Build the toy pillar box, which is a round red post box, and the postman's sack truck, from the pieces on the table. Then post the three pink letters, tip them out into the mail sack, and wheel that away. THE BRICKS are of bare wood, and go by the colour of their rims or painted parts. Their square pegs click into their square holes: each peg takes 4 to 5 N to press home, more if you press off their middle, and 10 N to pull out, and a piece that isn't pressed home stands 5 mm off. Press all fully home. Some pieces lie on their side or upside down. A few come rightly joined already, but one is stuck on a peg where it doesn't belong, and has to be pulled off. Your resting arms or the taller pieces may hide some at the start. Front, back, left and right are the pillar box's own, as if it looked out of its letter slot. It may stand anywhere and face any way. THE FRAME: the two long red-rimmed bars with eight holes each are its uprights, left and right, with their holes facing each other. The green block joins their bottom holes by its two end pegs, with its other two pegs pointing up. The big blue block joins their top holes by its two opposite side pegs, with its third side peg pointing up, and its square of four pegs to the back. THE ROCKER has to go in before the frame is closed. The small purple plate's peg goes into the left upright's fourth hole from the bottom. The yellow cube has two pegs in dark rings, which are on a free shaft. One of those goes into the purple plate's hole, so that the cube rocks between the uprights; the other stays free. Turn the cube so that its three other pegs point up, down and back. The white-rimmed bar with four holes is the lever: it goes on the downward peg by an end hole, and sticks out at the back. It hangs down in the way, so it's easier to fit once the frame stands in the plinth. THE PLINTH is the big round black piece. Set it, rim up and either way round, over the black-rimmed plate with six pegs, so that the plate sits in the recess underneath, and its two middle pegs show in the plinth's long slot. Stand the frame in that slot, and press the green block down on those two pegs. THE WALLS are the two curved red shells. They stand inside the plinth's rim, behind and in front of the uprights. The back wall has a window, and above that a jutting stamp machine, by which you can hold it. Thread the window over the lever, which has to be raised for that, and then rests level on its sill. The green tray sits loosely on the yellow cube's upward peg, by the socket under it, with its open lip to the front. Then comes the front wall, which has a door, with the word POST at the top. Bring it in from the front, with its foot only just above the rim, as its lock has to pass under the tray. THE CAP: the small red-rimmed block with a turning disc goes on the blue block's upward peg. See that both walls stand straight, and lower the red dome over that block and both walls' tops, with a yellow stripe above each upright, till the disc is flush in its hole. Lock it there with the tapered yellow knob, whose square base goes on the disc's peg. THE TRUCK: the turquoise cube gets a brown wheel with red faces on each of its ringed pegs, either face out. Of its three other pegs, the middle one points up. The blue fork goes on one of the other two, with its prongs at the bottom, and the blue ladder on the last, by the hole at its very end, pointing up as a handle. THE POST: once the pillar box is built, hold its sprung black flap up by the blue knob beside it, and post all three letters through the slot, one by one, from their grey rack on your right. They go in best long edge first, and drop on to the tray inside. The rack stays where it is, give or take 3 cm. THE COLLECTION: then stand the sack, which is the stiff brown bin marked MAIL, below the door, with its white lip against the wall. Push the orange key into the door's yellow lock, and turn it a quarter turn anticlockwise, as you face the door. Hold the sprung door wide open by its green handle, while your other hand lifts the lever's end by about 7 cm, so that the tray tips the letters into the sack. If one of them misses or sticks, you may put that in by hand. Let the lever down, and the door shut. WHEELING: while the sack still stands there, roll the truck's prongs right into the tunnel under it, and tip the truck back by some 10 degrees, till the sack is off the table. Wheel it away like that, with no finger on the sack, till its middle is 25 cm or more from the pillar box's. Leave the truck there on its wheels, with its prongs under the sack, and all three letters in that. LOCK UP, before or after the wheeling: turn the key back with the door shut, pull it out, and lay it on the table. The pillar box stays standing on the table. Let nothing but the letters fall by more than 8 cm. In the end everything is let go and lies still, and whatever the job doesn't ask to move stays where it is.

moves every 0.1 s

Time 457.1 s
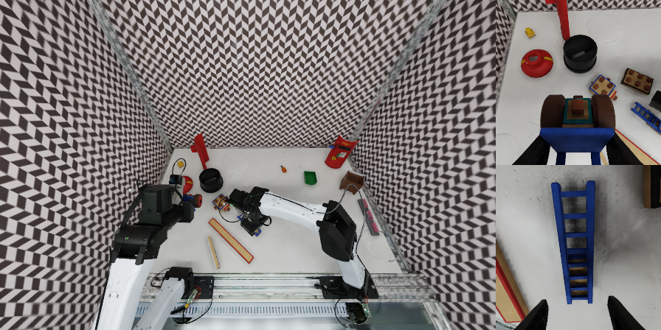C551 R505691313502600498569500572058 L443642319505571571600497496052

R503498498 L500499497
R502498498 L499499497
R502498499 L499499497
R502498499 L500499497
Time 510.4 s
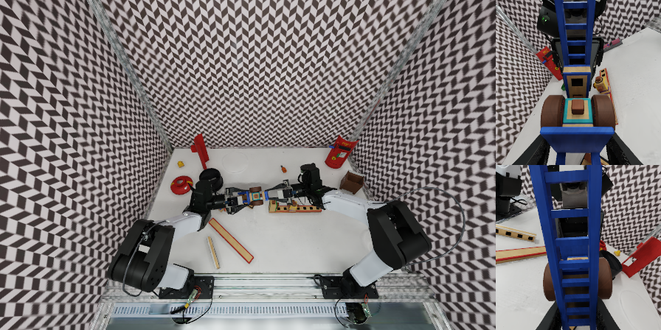C551 R516659335402521496486449585031 L500660333597513522512551415052

R497500500
hold
hold
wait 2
R499500500
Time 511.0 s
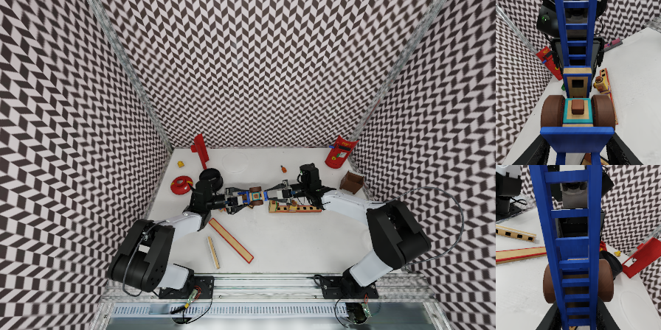C551 R515659335402521496486449585031 L500660333597513522512551415052

R498500500
hold
R499500500501500500490
R499500500
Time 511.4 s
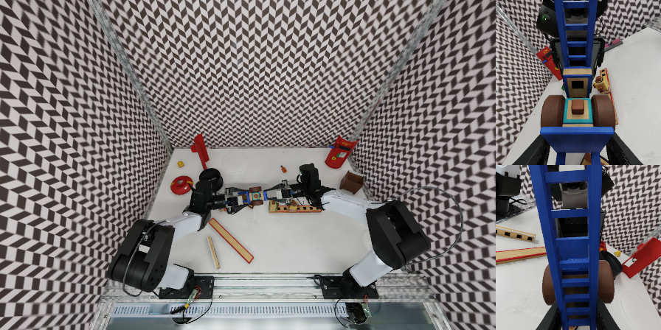C551 R515659335402521497486449585031 L500660333597513522513551415052

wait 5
R495500499 L502499499
R491501498500499501490 L503499497501502500490
R490501496 L504496496502503499490
R490501494499498501490 L506494493503504499490
